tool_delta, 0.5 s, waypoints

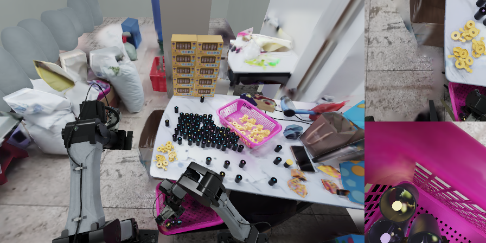R -62 986 229, -25 93 -27, -71 1 70, 27. L -246 529 379, 1 87 50, 100 0 -2, 92. Camera 846, 0 74 68, 100 0 0

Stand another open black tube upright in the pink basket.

R509500509500500501489 L500500500500500500500
